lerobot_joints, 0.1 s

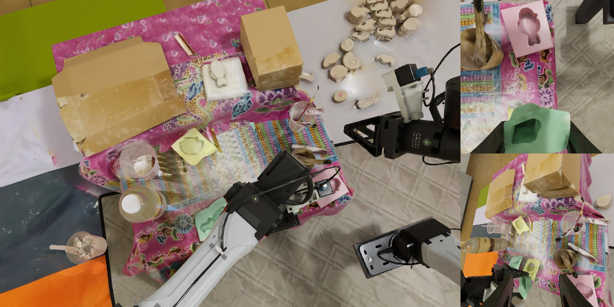R joints 2 55 58 -50 -31 21, 259 -225 255, 57 53 -62, 9 -80 -60, 48. L joints -60 109 86 -48 12 31, 182 -72 109, -3 -38 -92, -100 5 1, 59. Camera 144 60 843, 24 -8 -97, -32 -95 0
{"right_j1.pos": 2.2, "right_j2.pos": 55.3, "right_j3.pos": 58.4, "right_j4.pos": -49.6, "right_j5.pos": -30.8, "right_j6.pos": 21.5, "right_grip.pos": 52, "left_j1.pos": -60.2, "left_j2.pos": 108.7, "left_j3.pos": 86.0, "left_j4.pos": -48.5, "left_j5.pos": 12.0, "left_j6.pos": 30.5, "left_grip.pos": 64}

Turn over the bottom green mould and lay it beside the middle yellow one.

{"right_j1.pos": -1.0, "right_j2.pos": 54.2, "right_j3.pos": 62.0, "right_j4.pos": -51.0, "right_j5.pos": -18.2, "right_j6.pos": 8.2, "right_grip.pos": 52, "left_j1.pos": -63.9, "left_j2.pos": 126.5, "left_j3.pos": 108.1, "left_j4.pos": -64.8, "left_j5.pos": 4.9, "left_j6.pos": 34.5, "left_grip.pos": 59}
